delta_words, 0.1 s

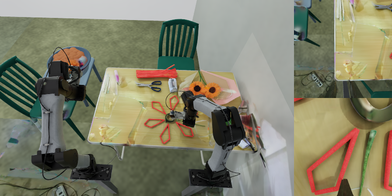R 239 949 466, 1 100 -3, 27 2 96, 0. L -314 654 476, 5 87 48, 100 -2 -6, 21. Camera 985, 0 82 57, 100 1 0

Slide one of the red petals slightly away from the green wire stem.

R right 6 down 22 near 9 tipnear 3 ccw 1 tipright 1 L right 0 tipaway 0 open 1
